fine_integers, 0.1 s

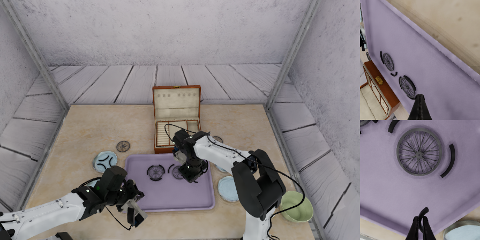R 270 -113 65, -2 1 -100, 64 -77 -1, 7. L 204 86 63, 33 -56 -76, -38 66 -65, 0. Camera -120 -51 869, 66 -2 -75, -1 -100 1
26985,-11319,6528,-29461,-10611,208,707,20397,8591,6313,-7179,26908,-9965,0

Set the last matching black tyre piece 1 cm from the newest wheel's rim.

27688,-7988,6541,-28081,-14127,160,348,20382,8603,6307,-7179,26912,-9963,0
